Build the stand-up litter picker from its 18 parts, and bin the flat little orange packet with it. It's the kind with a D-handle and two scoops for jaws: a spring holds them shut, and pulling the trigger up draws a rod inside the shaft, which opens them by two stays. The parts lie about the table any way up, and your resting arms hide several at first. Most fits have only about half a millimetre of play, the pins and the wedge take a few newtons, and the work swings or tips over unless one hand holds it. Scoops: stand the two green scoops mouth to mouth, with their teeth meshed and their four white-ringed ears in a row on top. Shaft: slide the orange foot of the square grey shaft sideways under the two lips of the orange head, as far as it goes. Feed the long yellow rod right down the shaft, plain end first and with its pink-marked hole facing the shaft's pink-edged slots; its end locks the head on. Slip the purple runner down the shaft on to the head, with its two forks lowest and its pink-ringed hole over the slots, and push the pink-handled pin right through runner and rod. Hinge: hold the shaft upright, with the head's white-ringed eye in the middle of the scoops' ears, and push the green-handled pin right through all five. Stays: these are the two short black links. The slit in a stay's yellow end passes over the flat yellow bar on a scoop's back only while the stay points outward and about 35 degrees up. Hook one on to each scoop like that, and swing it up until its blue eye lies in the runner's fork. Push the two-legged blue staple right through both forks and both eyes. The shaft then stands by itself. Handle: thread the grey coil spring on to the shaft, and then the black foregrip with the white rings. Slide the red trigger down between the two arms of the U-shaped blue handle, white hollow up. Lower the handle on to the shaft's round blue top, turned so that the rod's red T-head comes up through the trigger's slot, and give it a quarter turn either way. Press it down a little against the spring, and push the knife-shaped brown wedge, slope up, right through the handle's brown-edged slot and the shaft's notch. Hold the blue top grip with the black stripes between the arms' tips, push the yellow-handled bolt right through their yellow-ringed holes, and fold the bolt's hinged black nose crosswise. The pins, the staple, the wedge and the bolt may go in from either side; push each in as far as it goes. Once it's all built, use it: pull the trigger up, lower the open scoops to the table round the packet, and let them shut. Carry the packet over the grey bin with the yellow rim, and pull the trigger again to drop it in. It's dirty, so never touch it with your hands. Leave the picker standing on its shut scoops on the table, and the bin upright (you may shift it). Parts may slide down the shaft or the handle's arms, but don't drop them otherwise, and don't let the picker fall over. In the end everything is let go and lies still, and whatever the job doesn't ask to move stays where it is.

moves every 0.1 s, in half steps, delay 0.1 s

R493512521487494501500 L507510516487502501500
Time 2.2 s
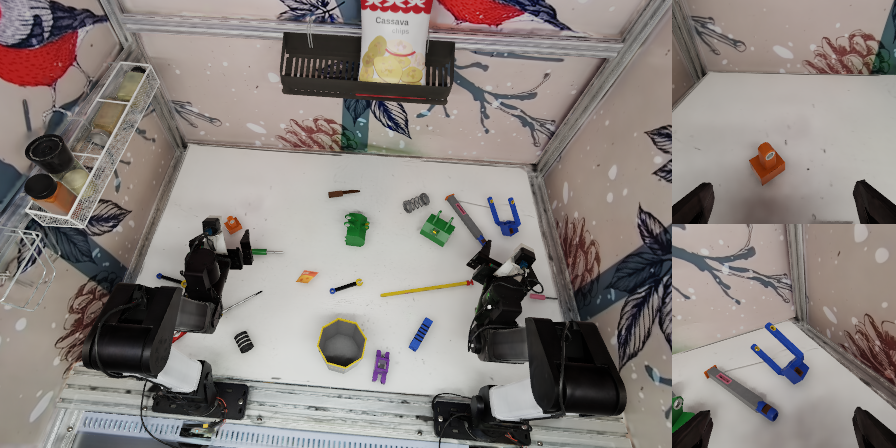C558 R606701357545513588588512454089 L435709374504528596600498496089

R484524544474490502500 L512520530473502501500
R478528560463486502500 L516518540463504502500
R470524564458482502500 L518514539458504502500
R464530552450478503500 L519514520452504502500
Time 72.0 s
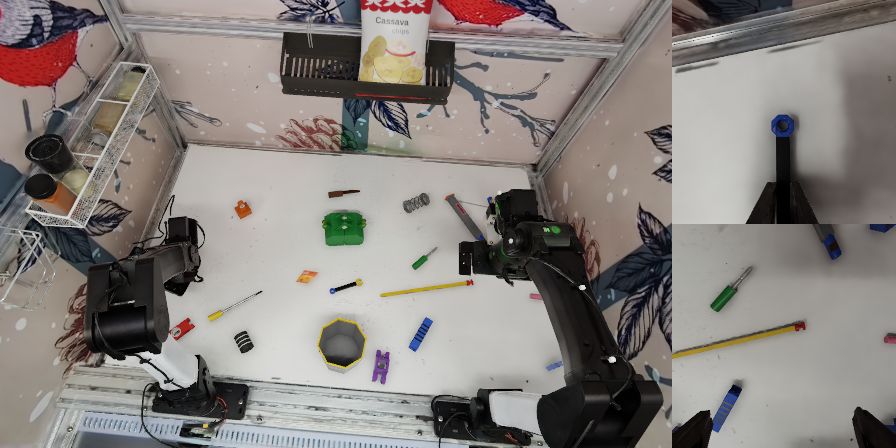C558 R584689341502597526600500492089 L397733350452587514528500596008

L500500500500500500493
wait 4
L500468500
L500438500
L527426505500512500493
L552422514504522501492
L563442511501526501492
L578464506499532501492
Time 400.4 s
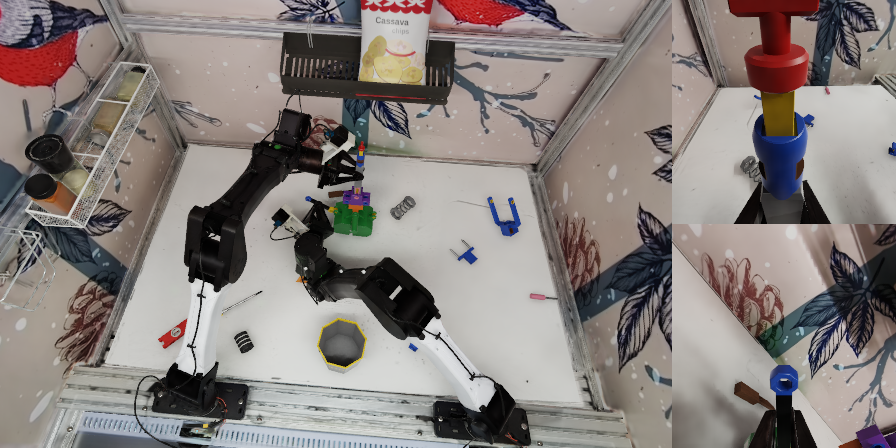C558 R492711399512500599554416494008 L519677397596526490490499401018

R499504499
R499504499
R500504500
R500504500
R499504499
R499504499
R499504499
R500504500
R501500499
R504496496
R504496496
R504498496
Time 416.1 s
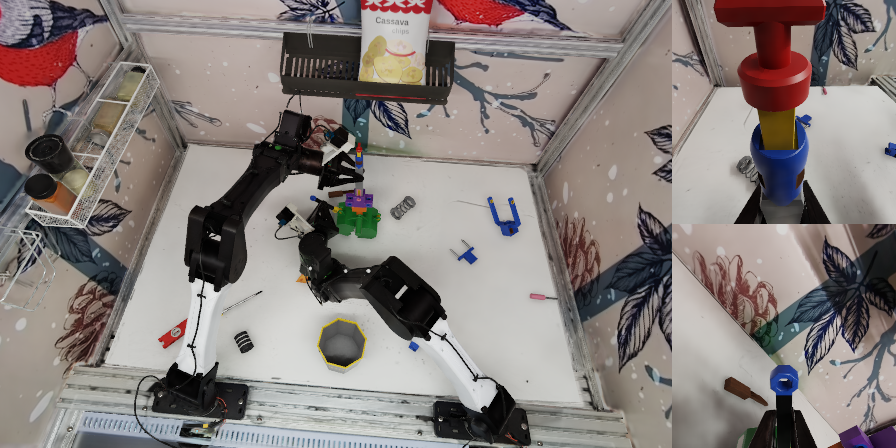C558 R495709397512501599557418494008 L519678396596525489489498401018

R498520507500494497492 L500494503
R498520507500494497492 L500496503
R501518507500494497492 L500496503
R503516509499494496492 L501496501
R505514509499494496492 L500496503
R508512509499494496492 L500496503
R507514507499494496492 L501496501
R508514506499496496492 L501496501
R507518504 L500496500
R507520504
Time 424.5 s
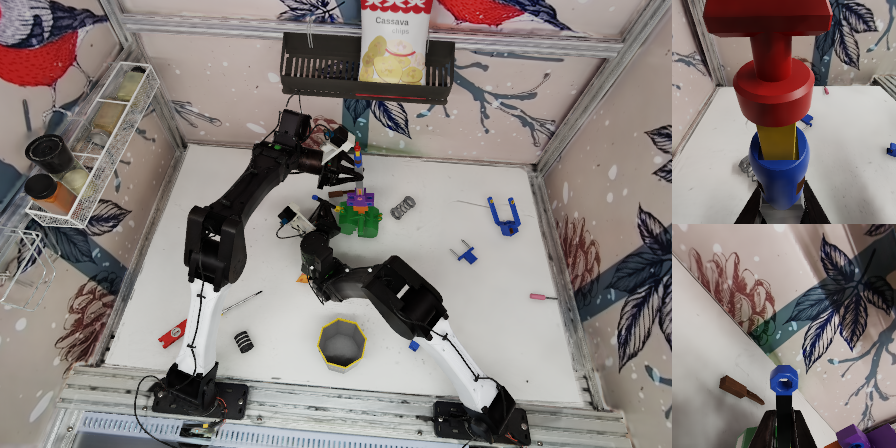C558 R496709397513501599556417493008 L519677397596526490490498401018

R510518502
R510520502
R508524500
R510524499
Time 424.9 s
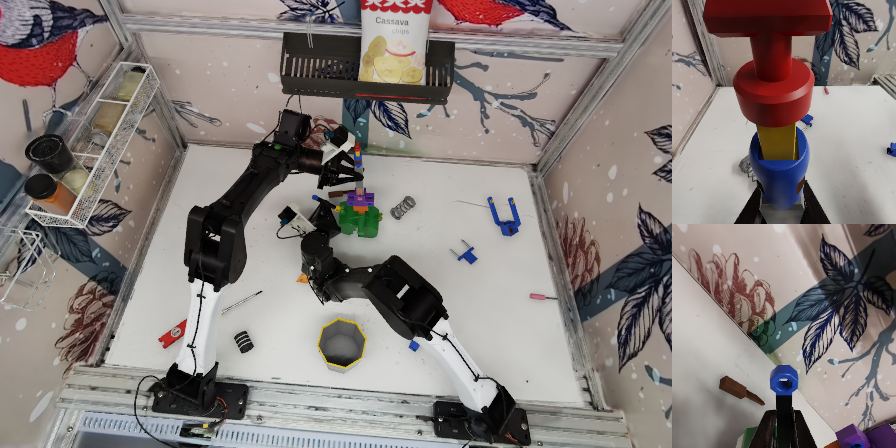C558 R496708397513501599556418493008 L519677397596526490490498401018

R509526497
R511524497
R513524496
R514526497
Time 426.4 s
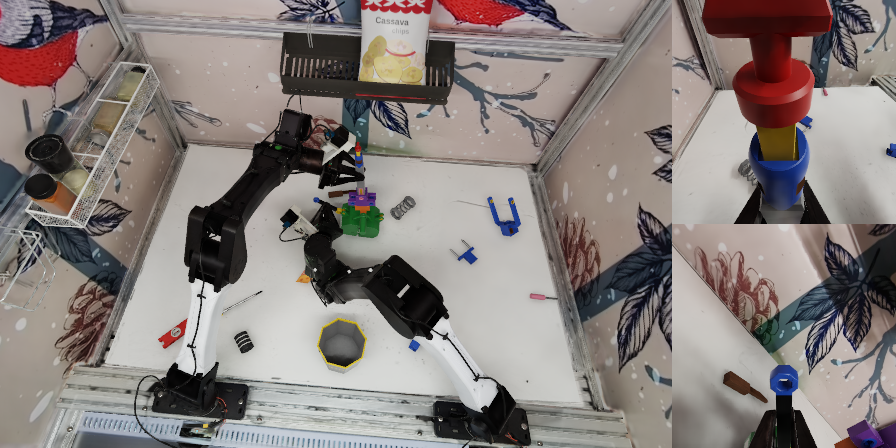C558 R497711397511501599556417495008 L519677396596525489488500401018

R506506500 L497504503
R504506501 L497504503
R504506501 L497504503
R504504501 L497504503
R503504500 L497504503
R503504500 L497504503
R503504500 L497504503
R503504500 L497504503
R503504500 L497504503
R503504500 L497504503
R503504500 L497502503
R503504500 L499502501
hold
L499502501
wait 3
R500494500
R499490501499502501492
R497484503
R494480503499504501492
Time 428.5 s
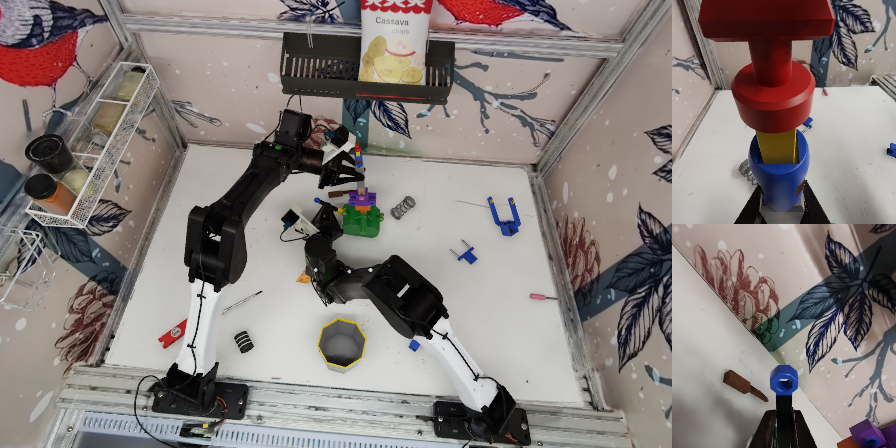C558 R498711397511502599556417495008 L519677396596525489489500401018

R490476504
R487472504
R490478501
R496486499
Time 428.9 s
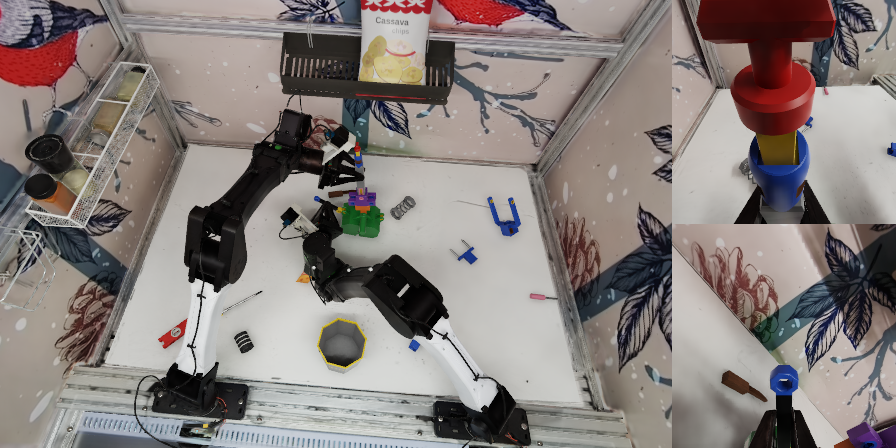C558 R497710398513502599556417494008 L519677397596526490489499401018

R494490497
R494490497
R494490497
R494490497
R494490497
R494490497
R494490497
R496490499
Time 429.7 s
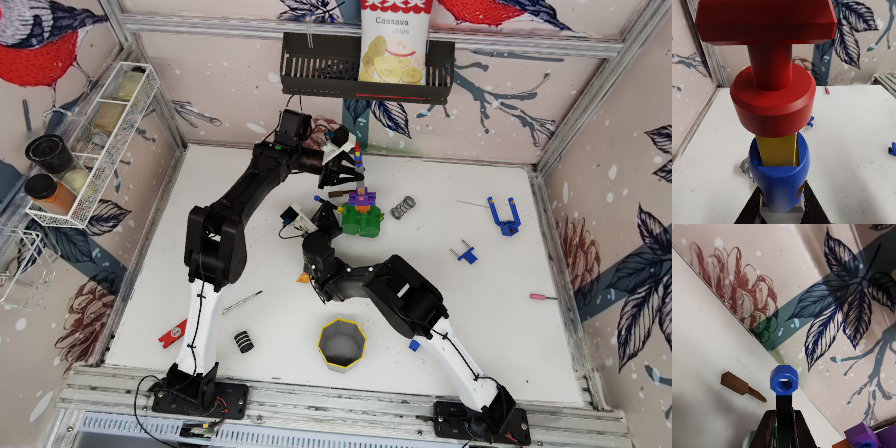C558 R498711398513502599556417494008 L519677397596526490490499401018

R496488499
R496486499
R496486499
R496486499
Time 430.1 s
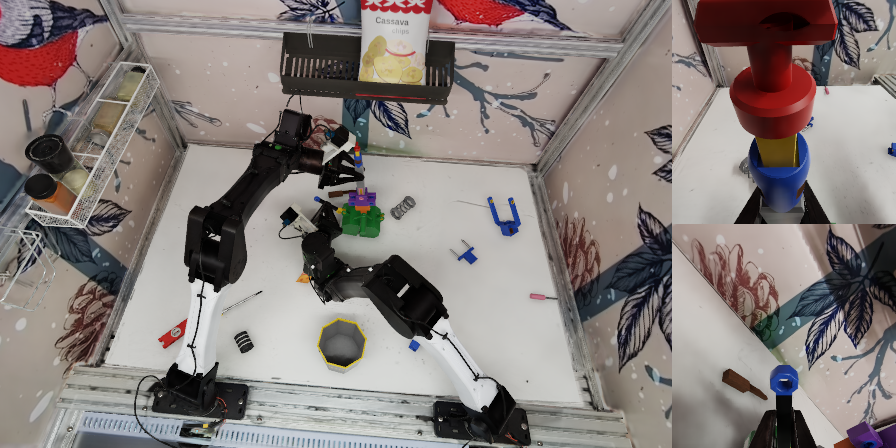C558 R498711398514503599555417495008 L519677397596526490490499401018

R496486499
R496492501
R496498501500500500492
R493500501
R489502503
R486500503
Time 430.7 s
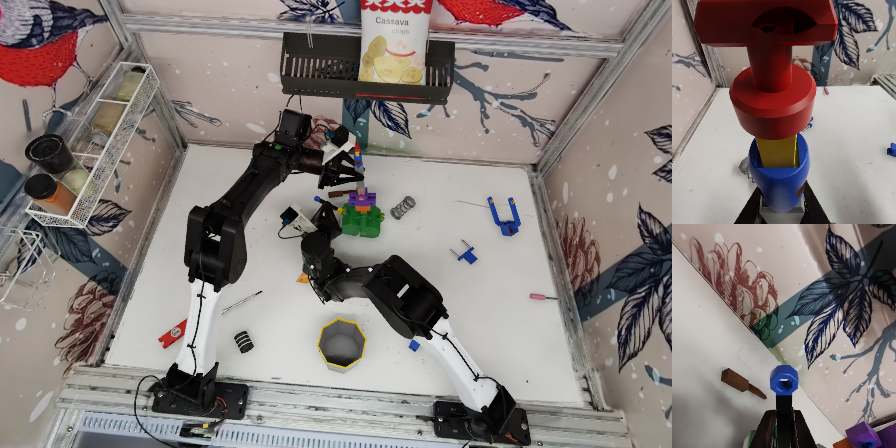C558 R498710398515503599555417494008 L519677396596526490490499401018

R482504501
R480504500
R480504500497494497492
R480508500496494496492
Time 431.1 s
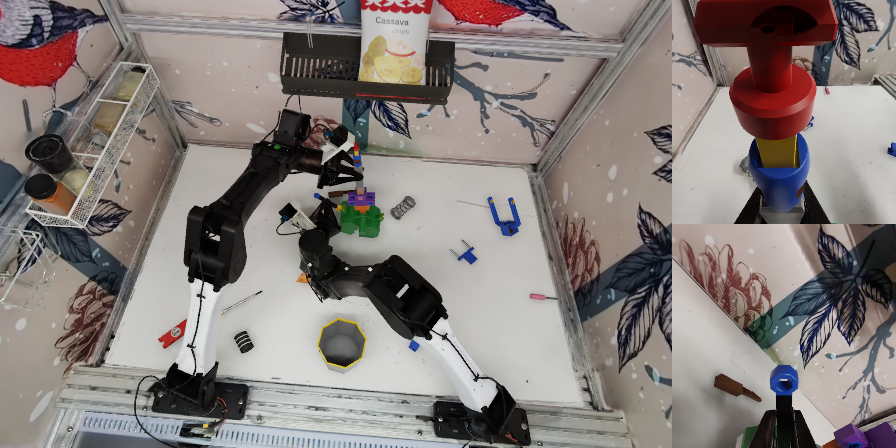C558 R497708398518502598556418492008 L518677397596526490490498401018

R480510500497492497492
R482510498497492497492
R482510498499490499492
R482510498499490499492
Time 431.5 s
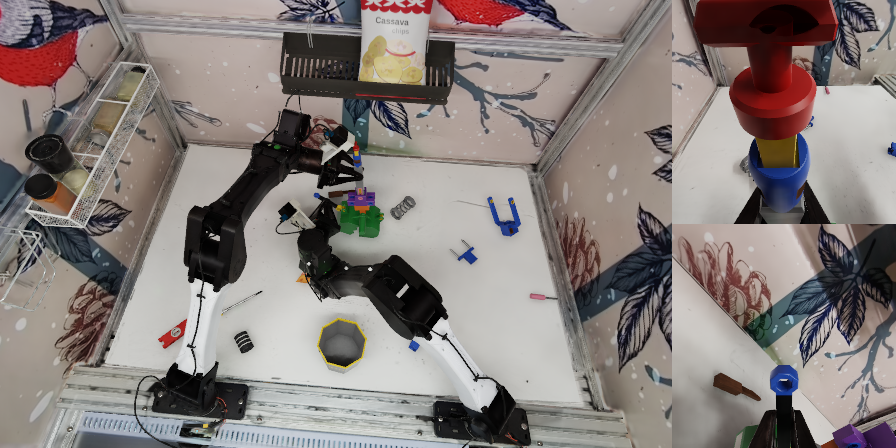C558 R497708398518502598555417492008 L518677397596526490490498400018

R482510498499490499492
R482510498499490499492
R482510498499492499492
R482510498499492499492
R483508500499492499492
R486508500499492499492
R486506500499494499492
R487506498500494500492 L503498497
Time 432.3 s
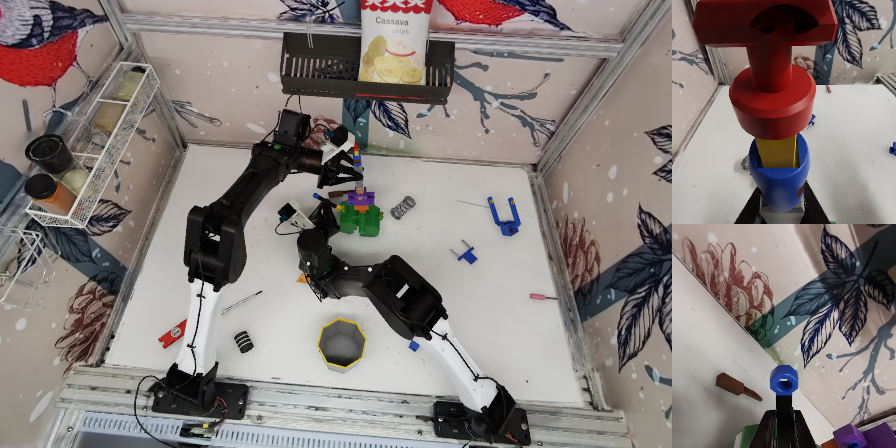C558 R497709398517503598555417493008 L518678397596527491491499400018

R489504500 L503498497
R492504500 L503498497
R494504500 L504498496
R494504500 L504498496
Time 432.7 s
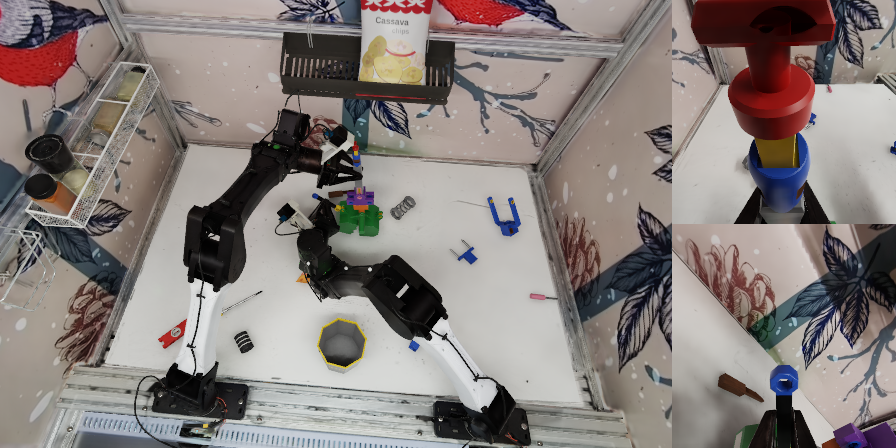C558 R496709398516503599555417494008 L518678398596527491491499400018

R496504501 L504498496
R497502500 L504498496
L504498496
L504498496
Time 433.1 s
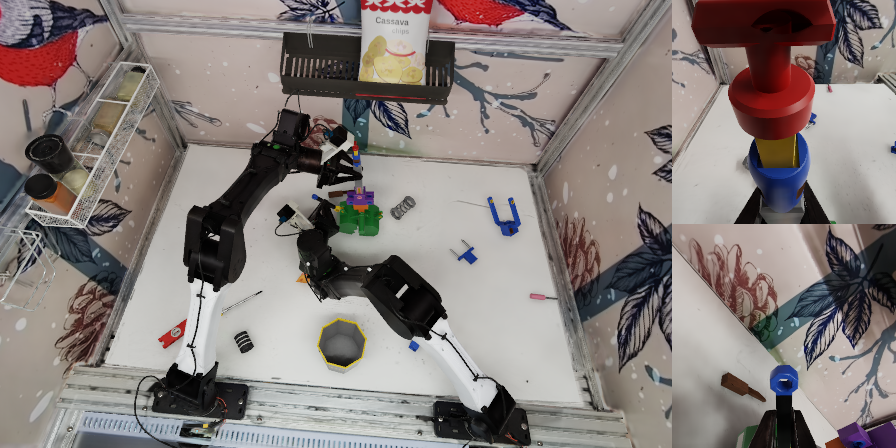C558 R496710398516504599554416494008 L518678398596527491491499400018

R499496501 L504498496
R500496500 L504498496
R500496500 L504498496
L504498496
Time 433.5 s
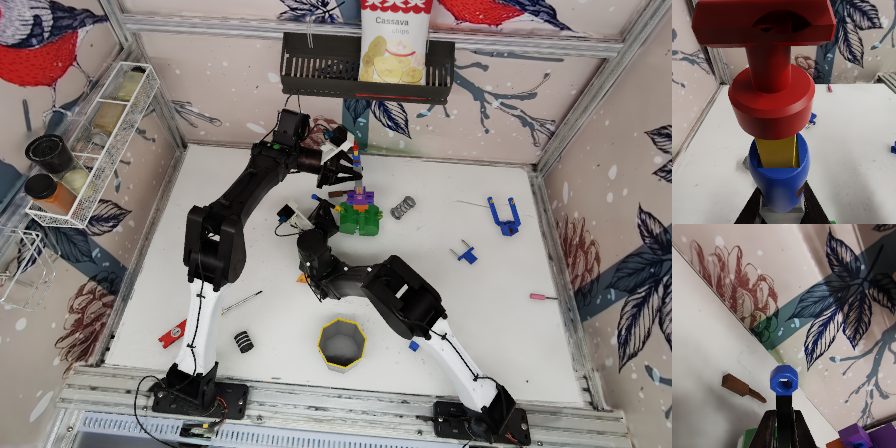C558 R496710399515503599555417494008 L518678398596527491491499400018

L504498496
L503498497
L503498497
L503498497
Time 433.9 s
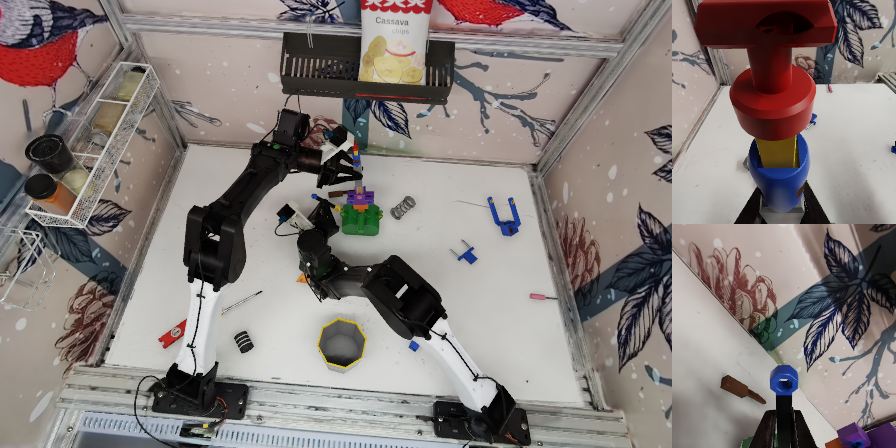C558 R496709399515503599555417494008 L518678398596527491491500400018

L503498497
L501498496499502499508
L501498496
L501498496
L501498496
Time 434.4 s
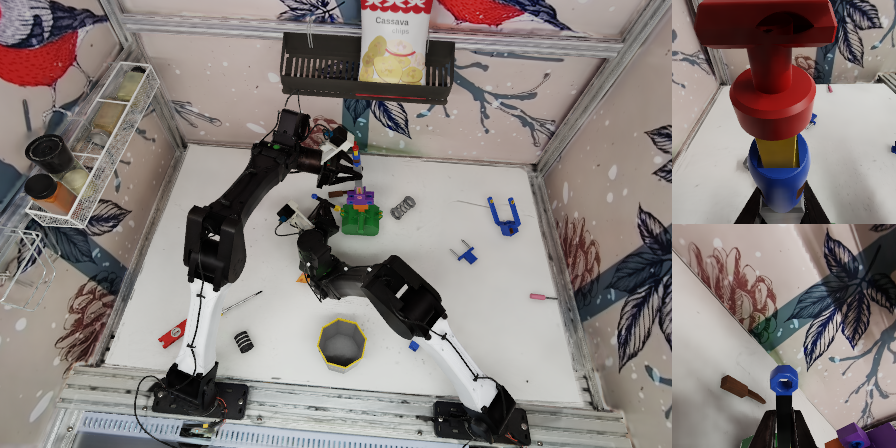C558 R496709399515503599555417494008 L518678398596526491491500400018

hold
L506498497
L511498497
L516498499
L517498500
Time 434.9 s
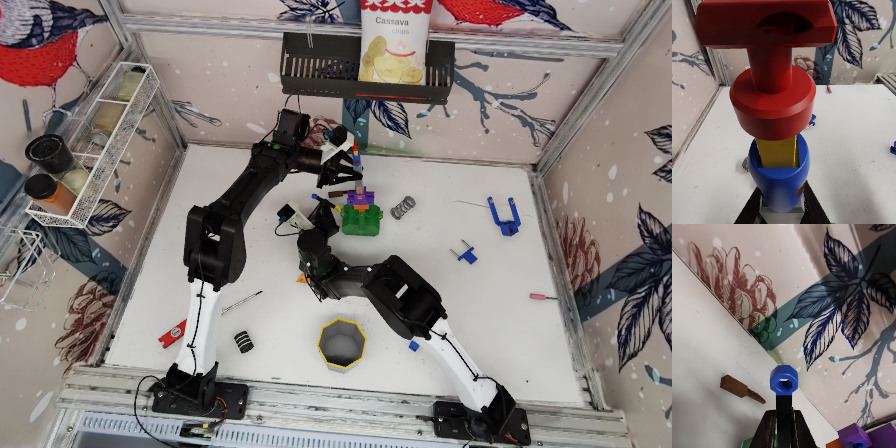C558 R496709398515503599555417494008 L518678398596526491491499400018

L521498499
L524498499
L523496500
L523498503
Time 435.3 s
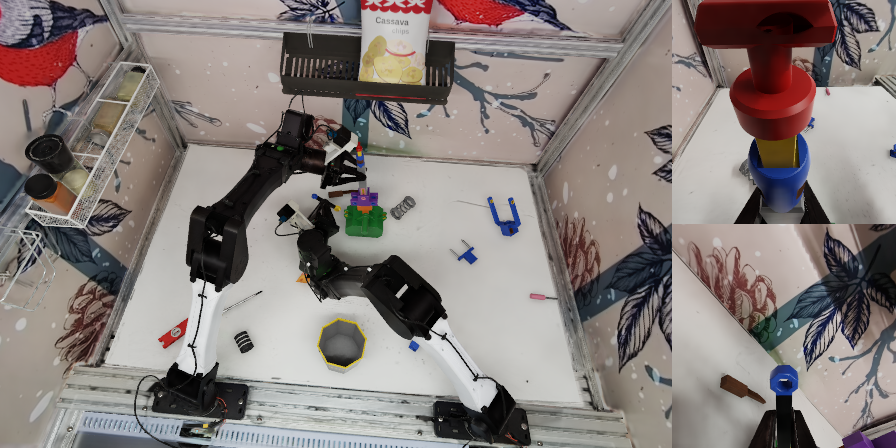C558 R496709398515503599555417494008 L521678397596525489489499401018

L515498505
L510498507
L505498509503494503500
L504498507503494503500
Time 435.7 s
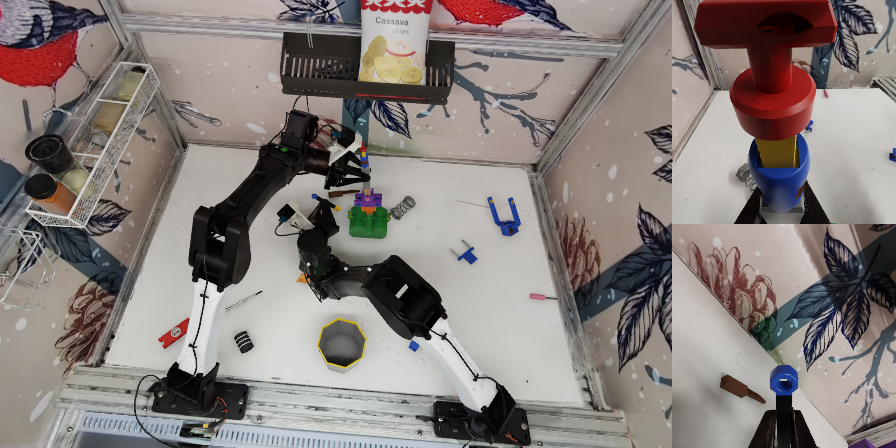C558 R496709398515503599555417494008 L523677396596525489489498401018

L504498507503494503500
L504500507503494503500
L504500507
L501500504
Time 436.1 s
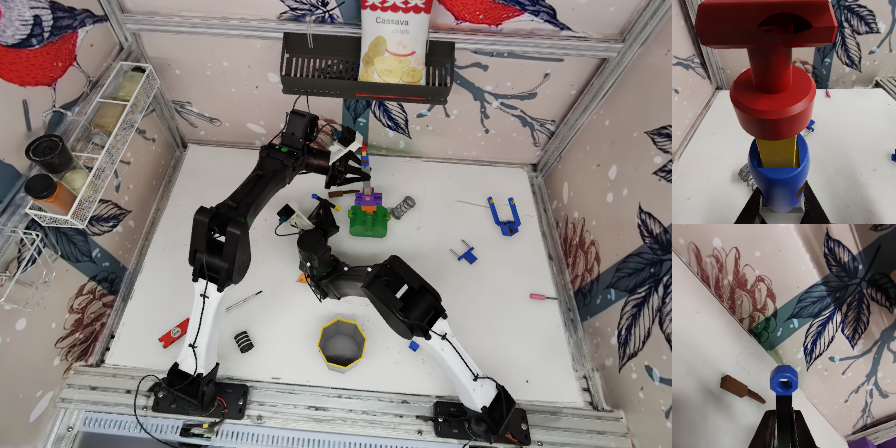C558 R496709399515503599555417494008 L523677397596525490490499400018

hold
hold
hold
hold
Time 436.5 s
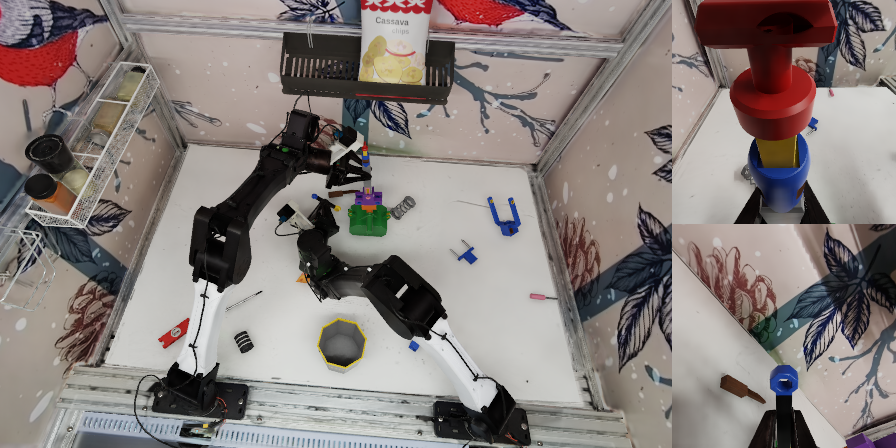C558 R496709399515503599555417494008 L523678397596526491491499400018

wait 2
R491498503500496500492 L500498497501500504490
R483496502499494499492 L500500497501500507490
R476494504499492499492 L500500497503500511490
R473496504499490499492 L499500499503500511490
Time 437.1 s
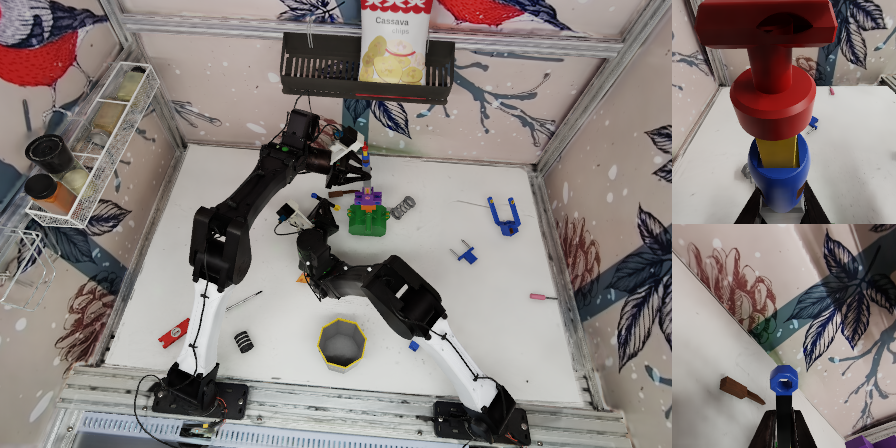C558 R495708399515503599555417494008 L523677397596528492492500400018

R476500501499490499492 L499508499501502510490
R482508498499490499492 L500522497497502511490
R489514497497490497492 L500532497494502514490
R496518496499492499492 L501532499495502515490
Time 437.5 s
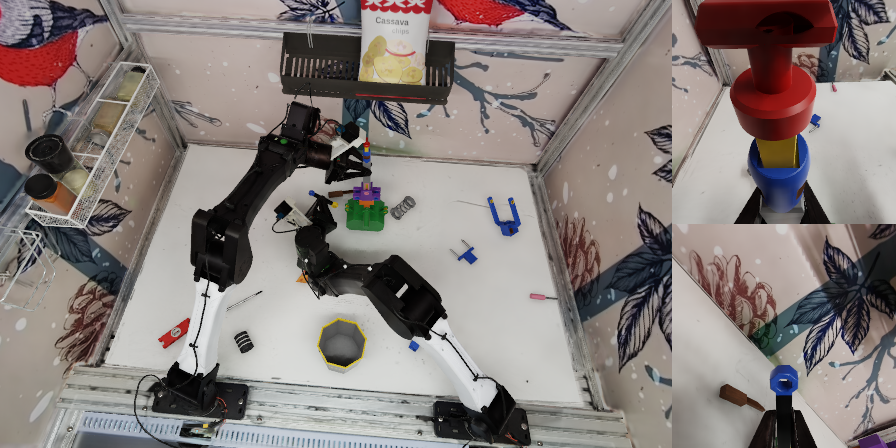C558 R494707400513503599556417495008 L523674397594532493492502400018

R503522494499492499492 L500528497497502514490
R507524493499494499492 L499524496497502514490
R504520493499494499492 L499524493496502510490
R500512494 L500524494494502506490
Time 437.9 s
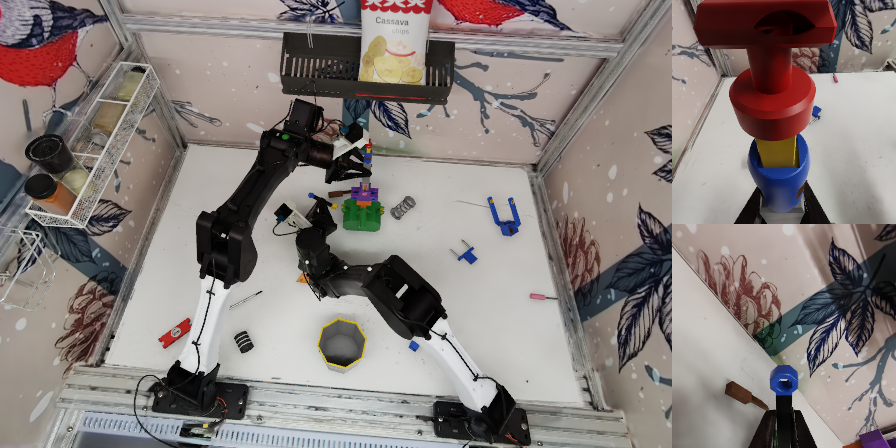C558 R494709399512504599554416497008 L523674397593537494492503400018

R499506496 L500526494493502504490
R499506496 L501524496494502503490
R500508494 L501520496494502503490
R500508494 L501518499
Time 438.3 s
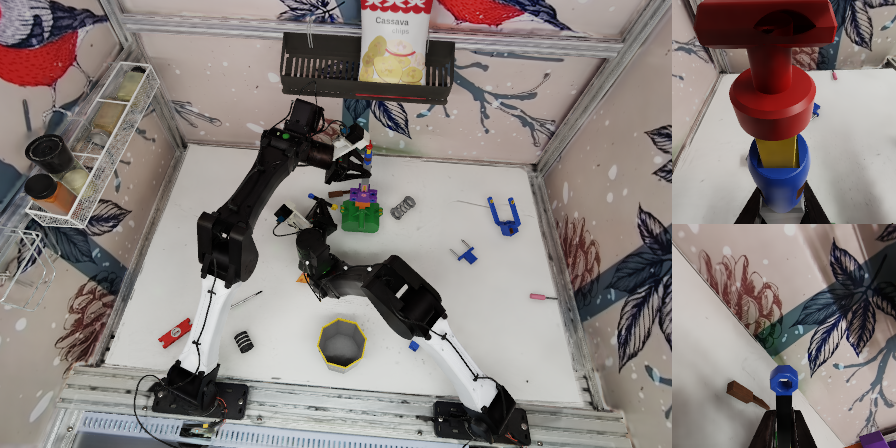C558 R494709399511504599555416497008 L523676397592538493492502400018

R500506497 L500516500
L500508500
hold
hold
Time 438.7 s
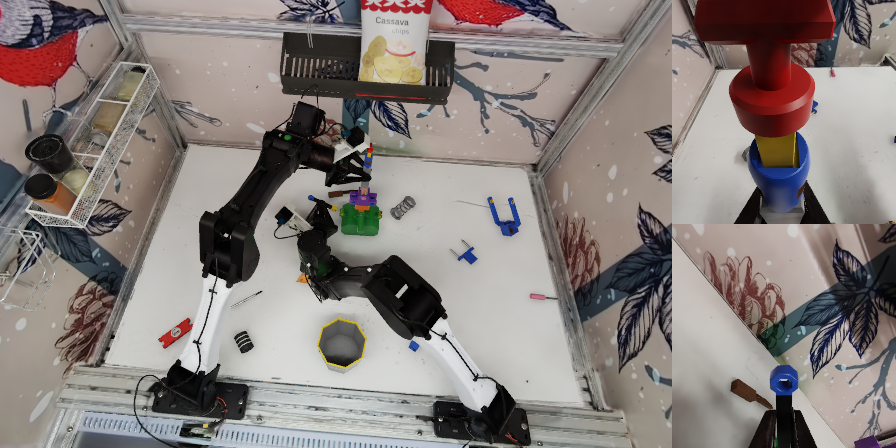C558 R493710399509503600555417498008 L523678397592539492491500400018

hold
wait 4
R504502499
R509504497
R513504496
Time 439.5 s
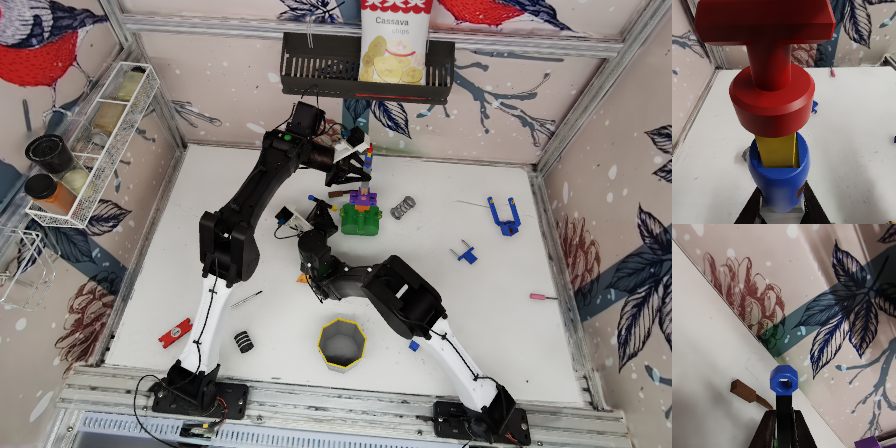C558 R494711398509504599555416498008 L523678397592539492491500400018

R514498497
R508490500
R506486500
R504486501
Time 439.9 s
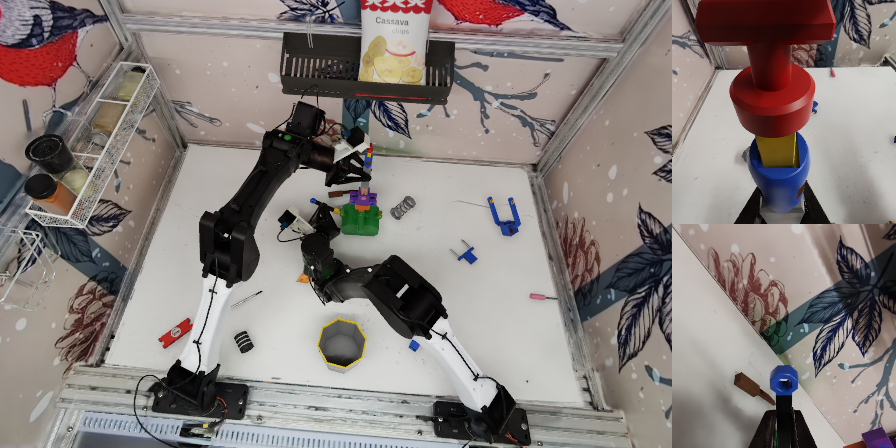C558 R495713398508504600555416499008 L523678397592539492491500400018

R504486501
R504488501
R506488503
R506488503
R504488501
R504488501
R503488500
R503488500
R503490500
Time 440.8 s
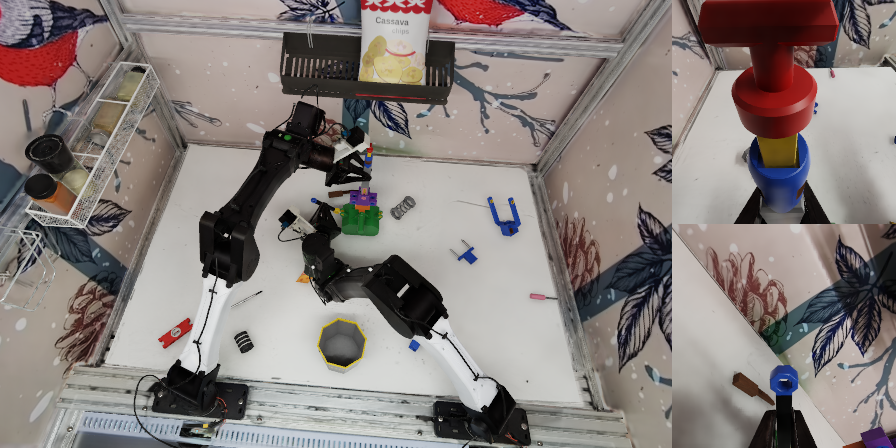C558 R496712398509504600555416499008 L523678397592539492491500400018

R499492499
R496496499
R496498499
hold
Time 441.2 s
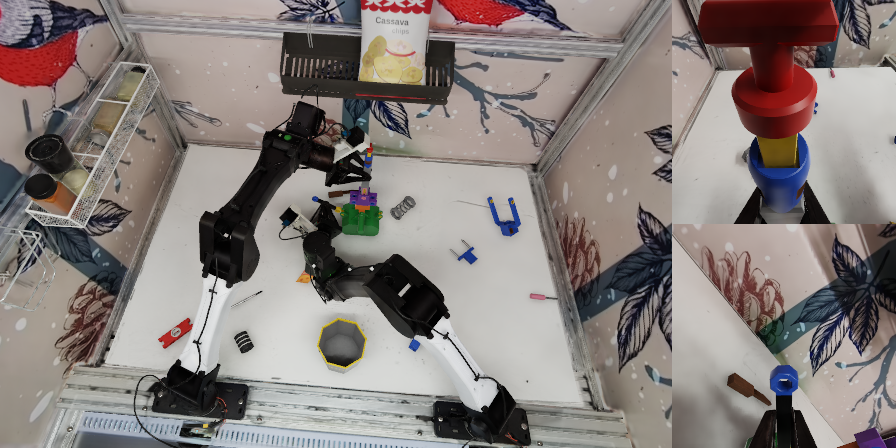C558 R496711398509504599555416498008 L523678397592539492491500400018

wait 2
R500498500
R501498499
R503500500
R504500501
R504502499
R503502497
R504502496
R504502499
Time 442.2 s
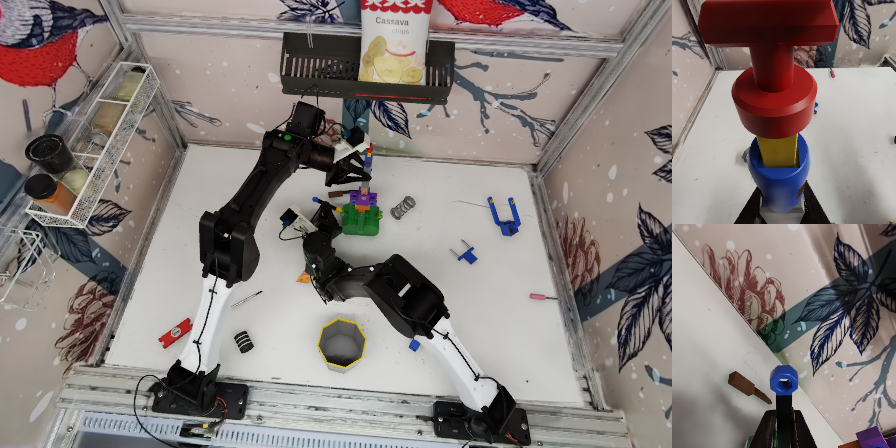C558 R497712398509504599554416498008 L523678397592539492491500400018

R504502499
hold
hold
hold
hold
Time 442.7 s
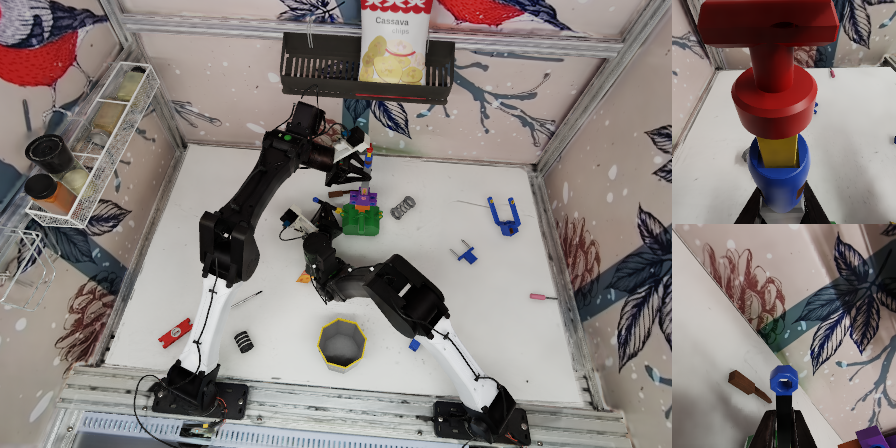C558 R497712398509504599554416498008 L523678397592539492491500400018

hold
hold
hold
R497496500
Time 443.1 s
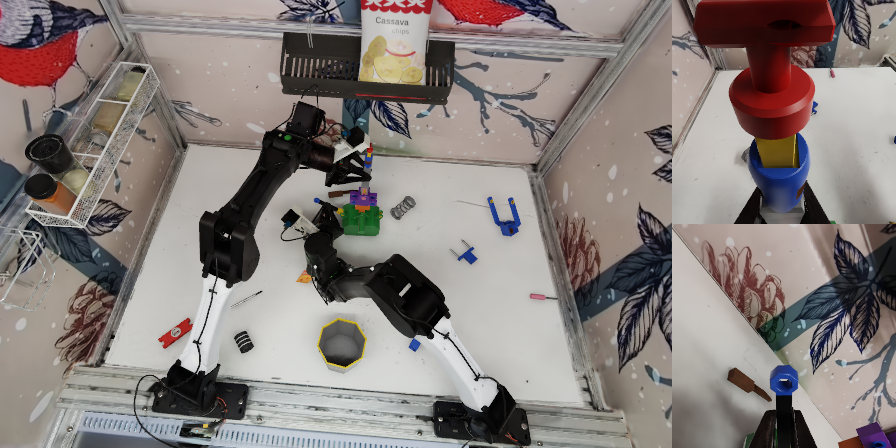C558 R498712398510504599554416498008 L523678397592539492491500400018

R497496500
R497498500
R497502500
R499502499
R501504499
R501506499
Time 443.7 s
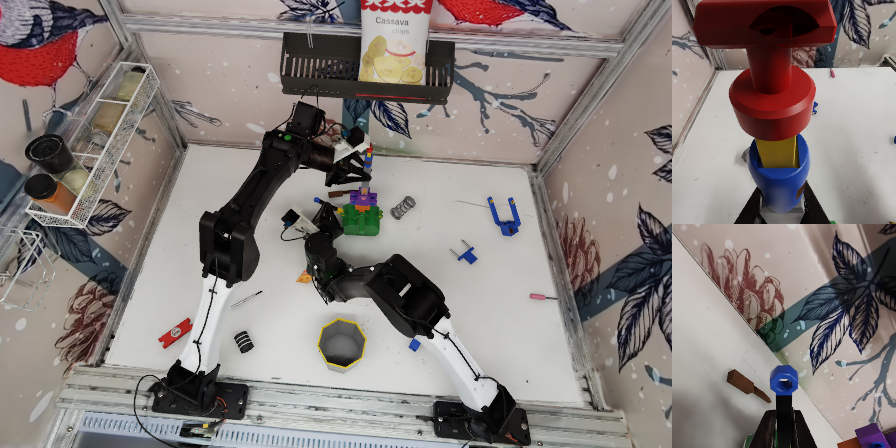C558 R497712398509503600555417498008 L523678397592539492491500400018

R504506499
R506508500
R506508500
R506508500
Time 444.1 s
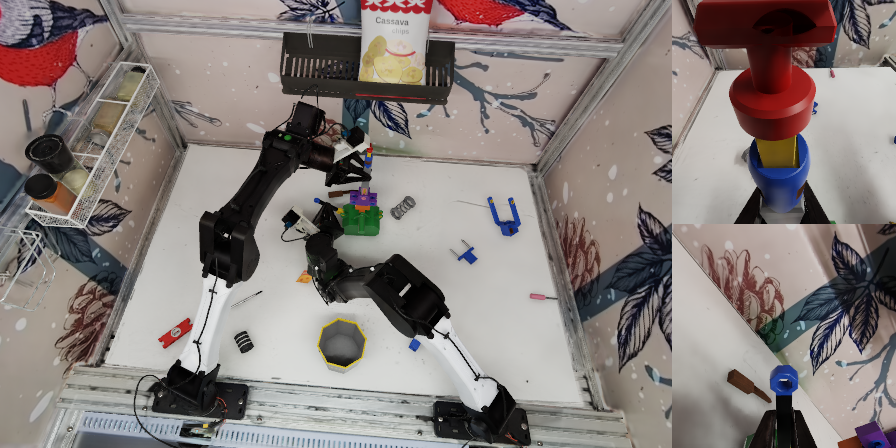C558 R498712398509503600555417498008 L523678397592539492491500400018

R506508500
R506508500
R504508501
R504506501
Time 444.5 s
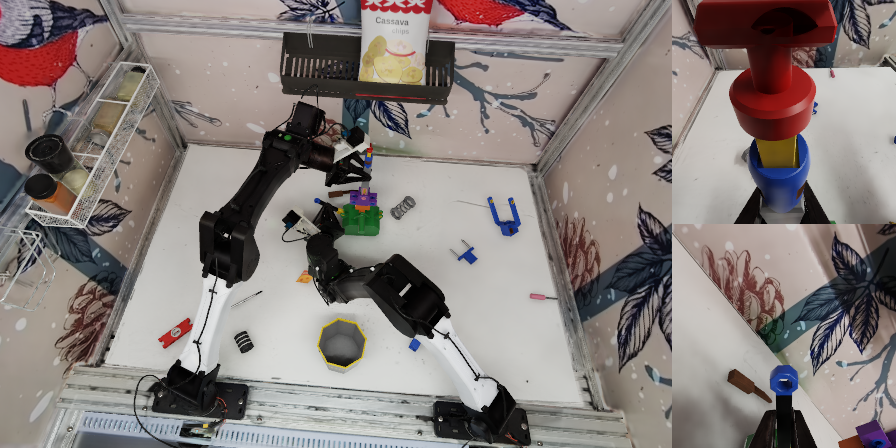C558 R498712398508503600556417498008 L523678397592539492491500400018

R504506501
R504506501
R504506501
R503506500
R503506500
R503506500
R503506500
R503506500
R501504499
R500504500
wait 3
R499502499
R500504500500500497492
R501506499499500496492
R501508499499500493492
R504510499499500493492
R504510499499500493492
R507512499499500493492
